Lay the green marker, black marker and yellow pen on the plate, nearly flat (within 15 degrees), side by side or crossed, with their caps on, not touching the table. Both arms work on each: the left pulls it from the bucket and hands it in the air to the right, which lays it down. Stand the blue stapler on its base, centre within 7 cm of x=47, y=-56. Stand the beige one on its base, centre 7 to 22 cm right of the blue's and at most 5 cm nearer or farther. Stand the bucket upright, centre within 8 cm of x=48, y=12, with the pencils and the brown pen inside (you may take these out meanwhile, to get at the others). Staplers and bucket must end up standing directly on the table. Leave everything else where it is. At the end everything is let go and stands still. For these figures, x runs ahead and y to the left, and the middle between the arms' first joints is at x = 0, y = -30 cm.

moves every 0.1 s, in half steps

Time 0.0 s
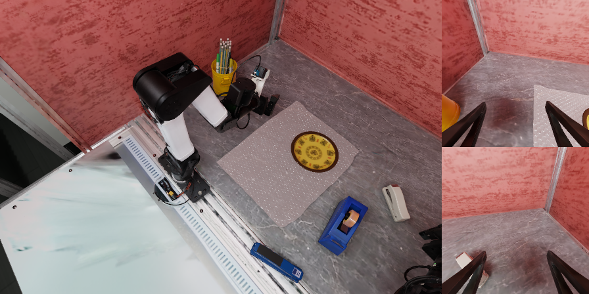C561 R645656273578519559559507420094 L537661395562531572578491438095

R492504507489488504467 L477484507492508512460
R485508518479476508467 L454466514485516524460
R486502516481478507483 L460462515488516521465
R487496525478472505500 L460462511484522526484
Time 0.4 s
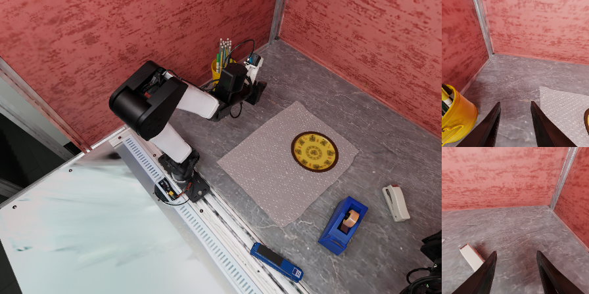C561 R643657274573526563565503424062 L530653399561535571577494436044

R481504527474466510500 L455494497472532538492
R486506522476472509500 L459506495474526534500
R481506522474470508500 L452488494475528535500
R476512524471466511500 L451488487472534538500
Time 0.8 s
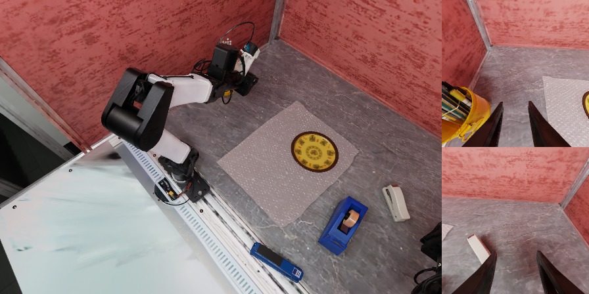C561 R641659277562538569575498434062 L523651402560553560571498430040

R481508518476472509500 L458488490478528530500
R480502520476468509500 L450480493478530530500
R474504519473466512500 L446490484471534535500
R479500517479472508500 L456492487474528528500
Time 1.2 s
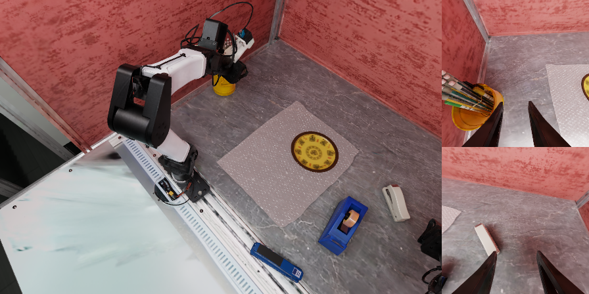C561 R639660280550550571584494446062 L514645405557566549564502423040

R477500518476468509500 L448486490475530531500
R470508517473464512500 L445492482470532533500
R477504516478470510500 L456492487475528526500
R474510519475468513500 L455506484475528526500
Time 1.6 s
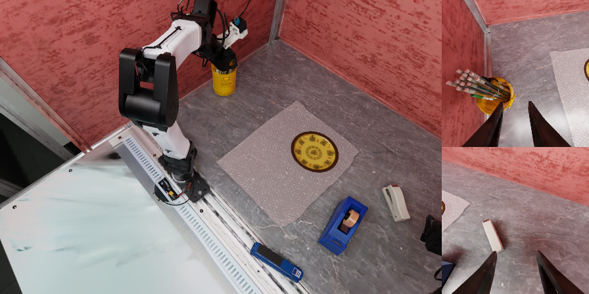C561 R637659283539558571590491458062 L506642408550578537556504417040

R468522516471466515500 L457526474472530529500
R472518514475472513500 L465524480474524523500
R468514516474466514500 L475514482484516515500
R461516520468462516500 L488504479491512509500
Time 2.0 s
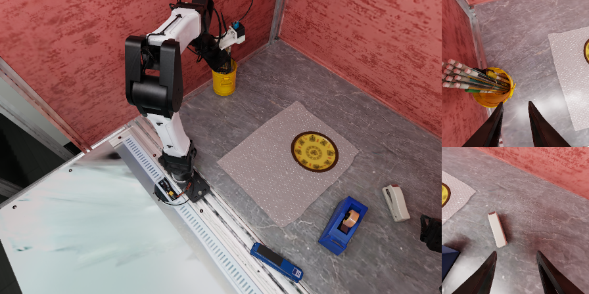C561 R636662285527569567595491471062 L502646407545586524547500412040

R461514524468458518500 L493496486496508505500
R459514519468460516500 L494494493
R456518509472466518500 L495492496
R458518505475470517500 L496492498
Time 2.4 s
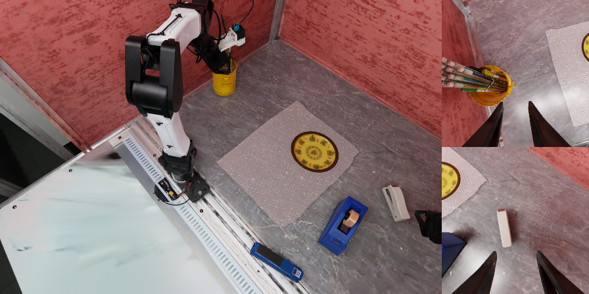C561 R633663288512579560599493489062 L501647406545587522545500411040

R460516506477472516500 L496492498
R464510508477472516500 L496490500
R468508508481476513500 L496490500
R472506503484480510500 L496490500
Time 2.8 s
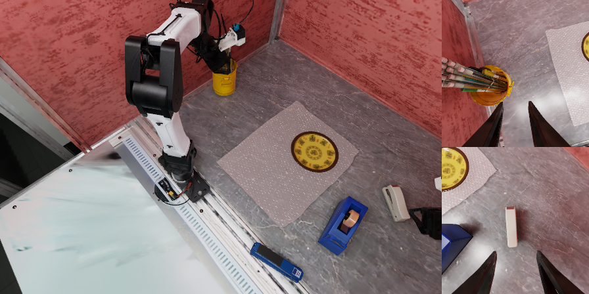C561 R630664290502585553600497500062 L501646406545587522545500411040

R475506497489486510500 L496492500
R479504497491490509500 L496494498
R485502500494494508500 L496496498
R487500501495494506500
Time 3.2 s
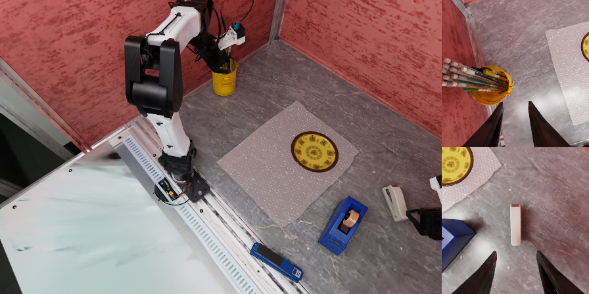C561 R629665290499587550600499504062 L501646406545587522545500411040

R488498501498496505500
R490498502498496505500
R489498504498496504500
R489498504498496504500
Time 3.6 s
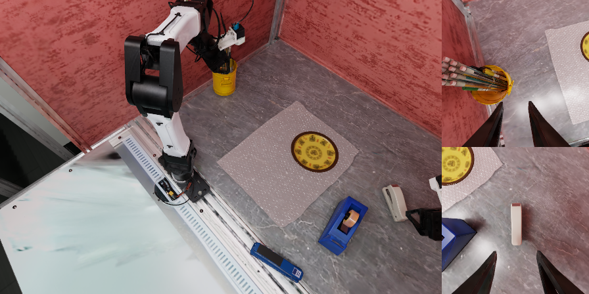C561 R629665290498587549600499504062 L501646405544587522545500411040

R491498505
R492498503
R492498503
R492498503
R492498503
R492498503
R492498503
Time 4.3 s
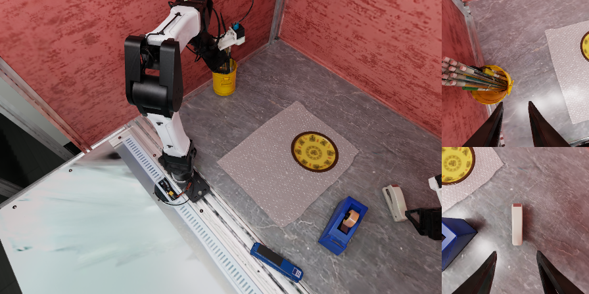C561 R628665290498587549600500505062 L501646405544587522545499411040

R495498502
R495500502
R496500500
hold
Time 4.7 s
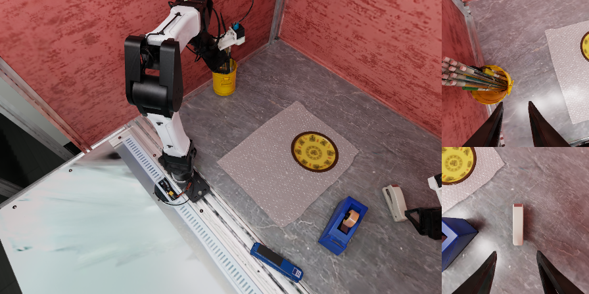C561 R628665290497588548600500506062 L501646405544587522545499411040

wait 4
R501524518 L503522512
R502550534501502503500 L509544524
R505570546 L512564532
R507578552 L516578532
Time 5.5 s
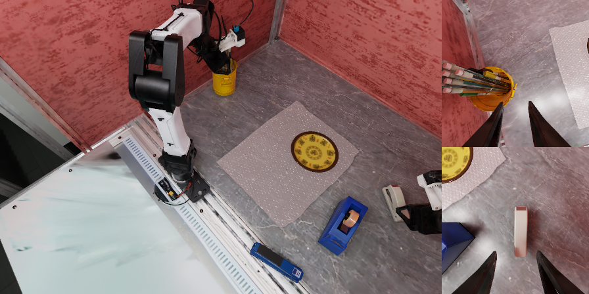C561 R627672294494588547600503508062 L501651409544587521545499410040

R512576551503506497500 L522582530
R513562539504508495500 L522564525
R511552529502508495500 L526556520
R512544521502508495500 L529552518
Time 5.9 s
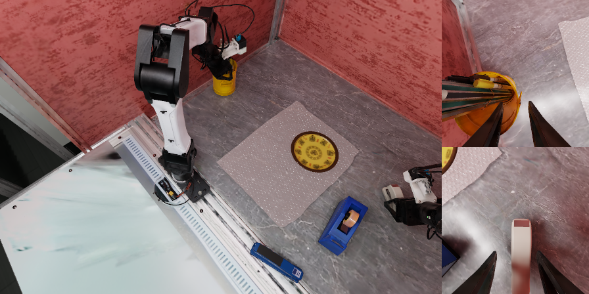C561 R627681301494587548600503507062 L504661413545587521544499410040

R509532513502508496500 L524540511
R507524503499508497500 L514530504
R506516496499506497500 L506516501
R505514494498506499500 L503512497
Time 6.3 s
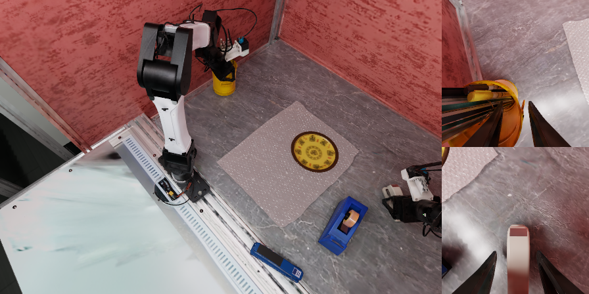C561 R628683303495587550600502507062 L506664414545587522544500410040

R503514493496506498500 L503514493497496501460
R502514490496506498500 L503514493497496501460
R502514490496504498500 L501514492497496501483
R502514490 L501514492497498501487
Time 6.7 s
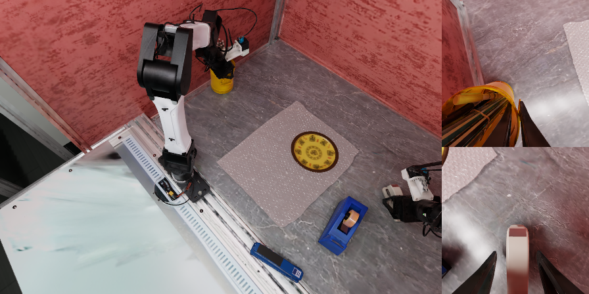C561 R628683303496587550600502506062 L506663415545586522544500410013

R501514492 L501514492497498501487
R501514492 L501514492497498501487
R502514490496504498460 L501514492
R502514490496504498460 L502514490
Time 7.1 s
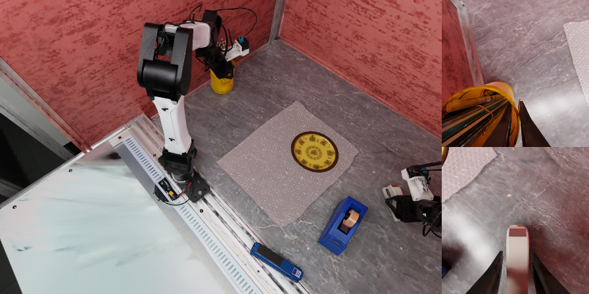C561 R628683303496587550600501506034 L506663415545586522545500411013

R501514492496504498460 L502514490
R500514491496504498475 L501514492
R500514489496504500476 L502514490
R500514489496504500476 L502514490
R501514492 L502514490
R500514489 L500484489497492501490
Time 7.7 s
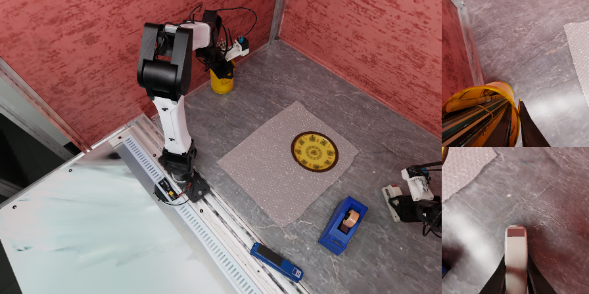C561 R628683303496587550600501506025 L506663415545586523545500411013

R500514491 L500454491497484501490
R501514492 L498444490497482501490
R500514491 L508434497500472500490
R502514490 L520424514507462499490
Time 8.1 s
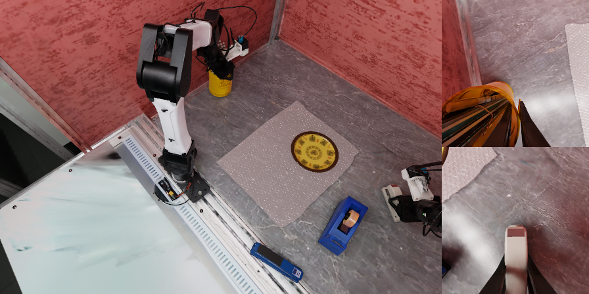C561 R628683303496587550600501506025 L506662412540589521554495416013

R500514489 L537428530512452497490
R501514492 L545436540514446498490
R507486484 L543446546517442497490
R513456477496502498490 L541448551517440497490
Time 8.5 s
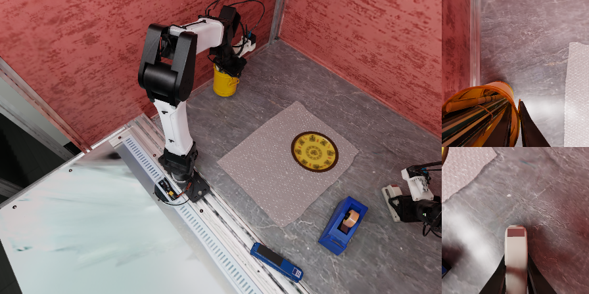C561 R628683303495587549600502506025 L513660412533591527570496429013

R515450476 L529452553518450495490
R536446464499496497490 L528456554518452495490
R561444453504492495490 L529464553517452497490
R569448450507490494490 L529468548516454498490
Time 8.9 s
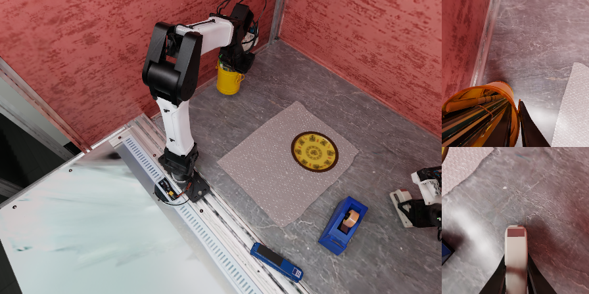C561 R634679297494588547600503507025 L517658415525590534584497445013

R569460445506486496490 L531466547517456497490
R558478445503482497490 L529462548517456497490
R556490444502478501490 L528462550517456497490
R540500455501482503490 L520464544516464498490
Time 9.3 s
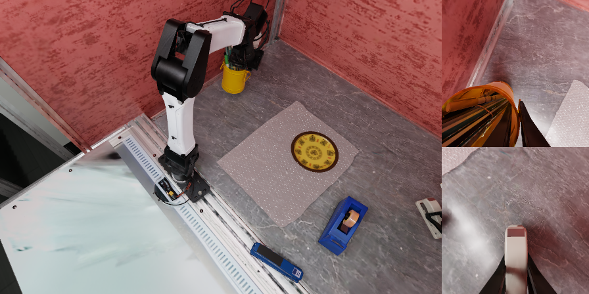C561 R646675289494588548599500513025 L523658419519590540592498461013

R539502452500482504490 L519468537513464499490
R540498450503480503490 L516470533513462501490
R553496445503480503490 L522470534513460501490
R544496452503484503490 L515470529513466501490
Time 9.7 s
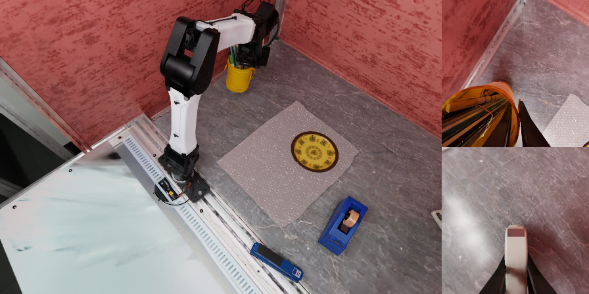C561 R656675282491588547598499520025 L527658421512590543597499474013

R541502448502484505490 L517470530511462500490
R536506448502482505490 L516470532511456500490
R534508454502482505490 L518472532512458503490
R522524462501488507490 L524474530512452503490
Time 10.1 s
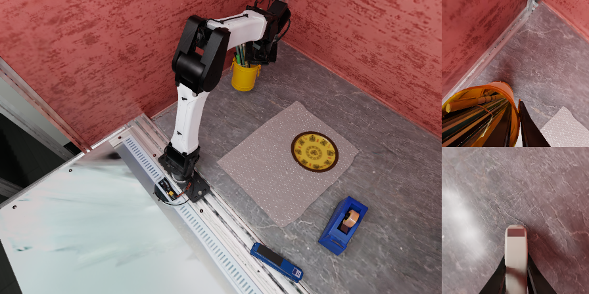C561 R665677275489588547596498527025 L532657424506589545600498491013

R507538470501490507490 L522476530509444504490
R492540483503494508490 L520484529509438504490
R491536491503496508490 L512494523508436506490
R491522496504498506490 L492506512507442508490
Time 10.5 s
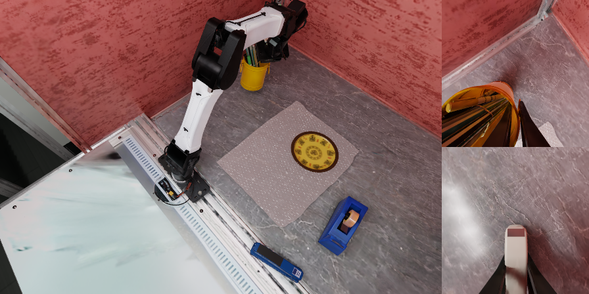C561 R666682273486588546595500531025 L540658428495589545599497516013

R491514496 L480510506507450510490
R491512496502500505490 L472506503507460510490
R491510496502502505490 L475498506508468510490
R491510496502502505490 L481492507511472509490
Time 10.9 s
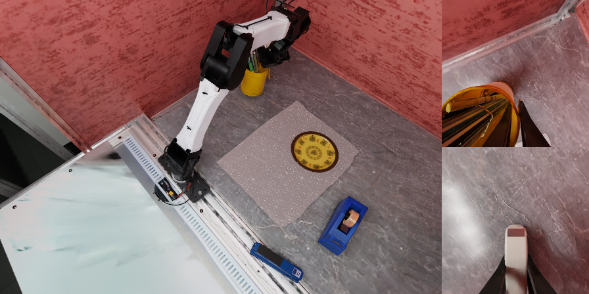C561 R666682273486588546595499531025 L539663428486590542594499533013

R490510493502502505490 L483488508511480509490
R488510492501502507490 L484490506509482509490
R487510494501502507490 L484496506509482509490
R487508494501502507490 L486500507507482510490
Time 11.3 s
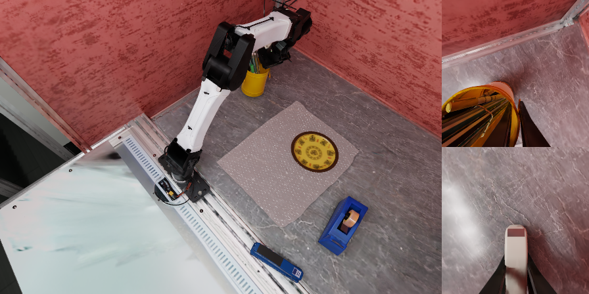C561 R666682273486588546595498531025 L539663429483589542591498541013

R487508494501502507490 L485500504507486510490
R487508494501502507490 L486500502504492511490
R487508494501502507490 L485502500504494511490
R487508494501502507490 L484500502503496512490
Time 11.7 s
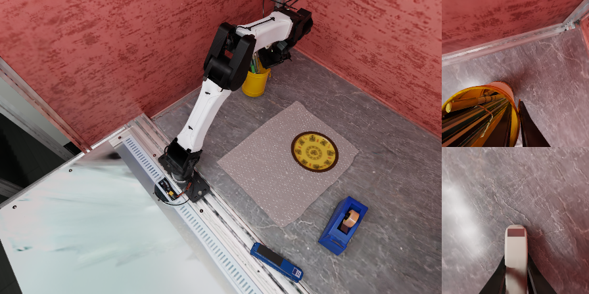C561 R666683273486588546595499531025 L539663429482589543590497544013

R490506493501502507490 L484500502503496512490
R494504495 L485500500503498512490
R496504494 L486500502503498512490
R496504494 L486500502503498512490
R496504494 L486500502503498512490
R496504494 L486500502503498512490
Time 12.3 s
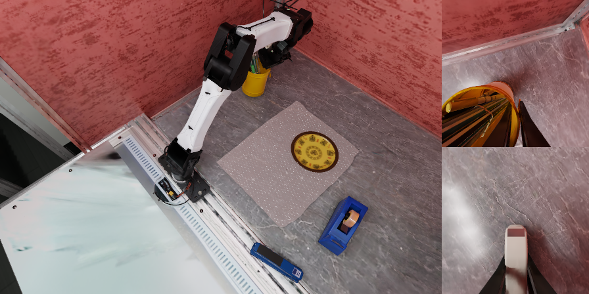C561 R666683273485587547595500531025 L539663429482588543590497544013

R495504496 L486500502503498512490
R495504496 L487500501502498510490
R495504498 L487500501501498507490
R495502498 L487500499499498506490
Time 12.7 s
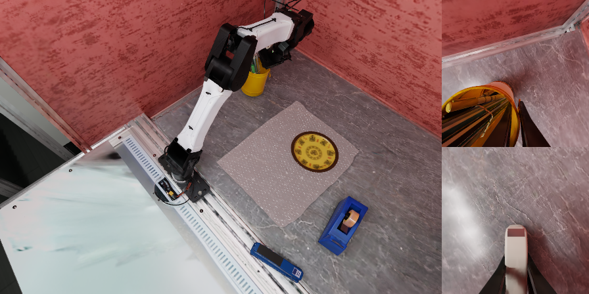C561 R665683272484587547595500530025 L538663429480587544590499544013

R495504498 L490500498
R496502498 L490500498
R496502498 L490500498
R496502498 L492500499
R496502498 L493502497
R496502498 L493500497
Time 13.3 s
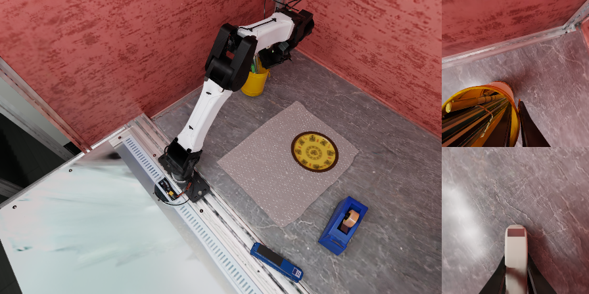C561 R665683272484587547595501530025 L538663429479587544590499544013

R496502498 L493500497
L493500497
L490500498
L490500498
L493502497
L495500498
R498502499500500500534 L495500498499500502516
R498502499500500500534 L496500498499500502516
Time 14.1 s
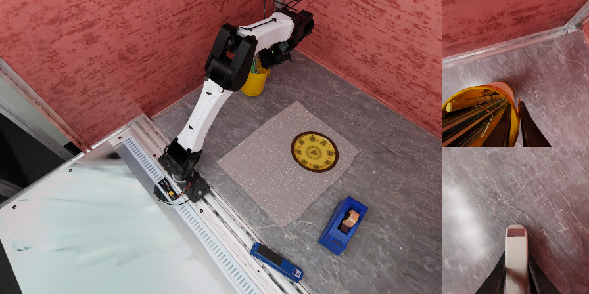C561 R665683272484587547595502530043 L538663429478587544589500545021

R500500500500500500527 L498490499499500502513
R504496502 L505478498
R505448498 L506438487502502496500
R504402495 L503402475504504495500
